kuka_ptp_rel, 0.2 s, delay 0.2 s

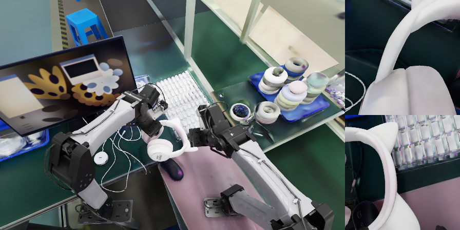R joints 25 58 54 -52 -2 19, 234 -128 182, 49 28 -83, 17 -96 -22, 61. L joints -32 96 82 -63 4 12, 299 57 136, 15 -16 -98, -69 -72 1, 54. Camera -110 -28 834, 57 -1 -82, -3 -100 -1

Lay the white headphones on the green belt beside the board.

R: PTP_REL {A1 0.25, A2 0.13, A3 0.17, A4 -0.23, A5 0.36, A6 0.28}
R: GRIP(60.2)
L: PTP_REL {A1 0.04, A2 -0.21, A3 -0.41, A4 0.29, A5 0.02, A6 0.15}
L: GRIP(14.3)
